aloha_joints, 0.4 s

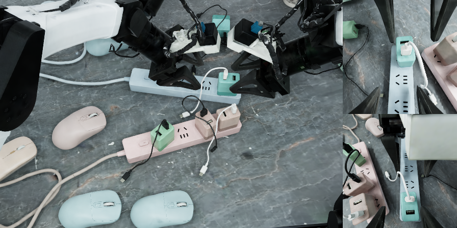R joints 0 97 53 -33 -49 -70, 314 -175 91, 15 75 -65, 98 -22 -3, 47. L joints -37 135 103 -35 41 59, 352 -101 59, -16 -70 -69, -97 24 -2, 56. Camera -119 -12 724, 50 -4 -87, -9 -100 0
[-0.650, 2.348, 1.790, -0.607, 0.717, 1.021, 0.61, 0.004, 1.690, 0.932, -0.569, -0.847, -1.218, 0.52]

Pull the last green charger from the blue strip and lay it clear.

[-0.648, 2.387, 1.768, -0.580, 0.718, 1.036, 0.61, 0.028, 1.711, 0.895, -0.433, -0.819, -1.163, 0.53]
